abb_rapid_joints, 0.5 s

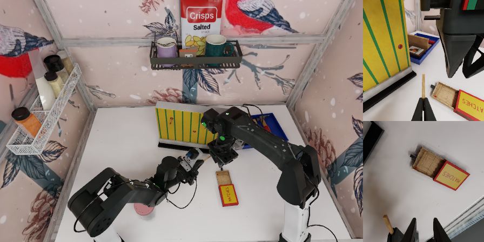R joints 36 113 104 -84 -3 93, 286 -84 154, -8 2 -100, -84 -54 6, 23. L joints -42 96 31 51 13 3, 301 -16 136, 56 -79 -25, -82 -58 1, 4. Camera -121 64 888, 65 0 -76, -2 -100 -1
T_ROB_R: MoveAbsJ [36.5,112.5,103.7,-84.2,-3.1,93.2], vmax, fine, tool0;
T_ROB_R: g_MoveTo 23.4;
T_ROB_L: MoveAbsJ [-41.9,96.2,31.1,50.6,12.6,2.9], vmax, fine, tool0;
T_ROB_L: g_MoveTo 3.5;

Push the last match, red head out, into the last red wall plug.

T_ROB_R: MoveAbsJ [29.1,105.2,82.4,-65.7,-3.5,104.6], vmax, fine, tool0;
T_ROB_R: g_MoveTo 10.1;
T_ROB_L: MoveAbsJ [-49.2,105.0,40.9,48.5,-29.2,-15.9], vmax, fine, tool0;
T_ROB_L: g_MoveTo 0.0;
